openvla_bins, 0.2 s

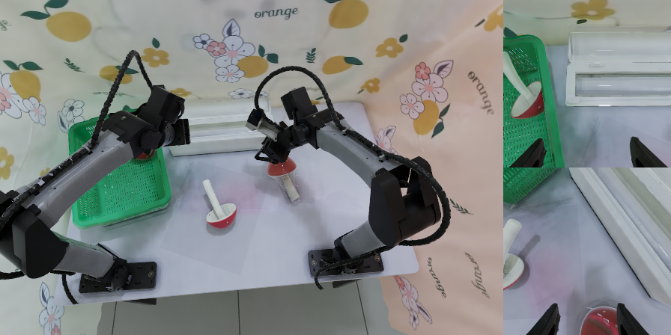R 30 -49 847, -61 23 76, 39 -74 54, 52. L -220 -97 808, -6 -17 98, 100 -9 5, 76. Camera 868, 0 -46 -89

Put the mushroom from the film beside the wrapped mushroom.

122 136 126 126 138 131 143 112 129 125 126 127 129 225
